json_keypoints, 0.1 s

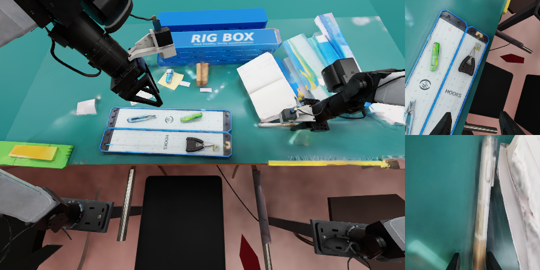R 334 -272 15, 3 35 -94, 98 17 10, 28. L 279 139 225, -13 -52 -85, -84 -40 37, 50. Camera 55 1 551, 38 6 -92, 8 -100 -3
{"right": {"points": [329.6, -314.1, 127.1, 310.1, -276.2, 12.4, 357.2, -268.2, 17.1]}, "left": {"points": [294.3, 201.4, 326.7, 249.7, 125.1, 238.3, 308.8, 153.0, 212.3]}}

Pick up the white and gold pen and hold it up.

{"right": {"points": [331.3, -313.0, 121.2, 312.8, -275.7, 6.1, 359.6, -267.7, 11.1]}, "left": {"points": [294.1, 201.1, 326.7, 249.3, 124.8, 238.3, 308.7, 152.8, 212.3]}}
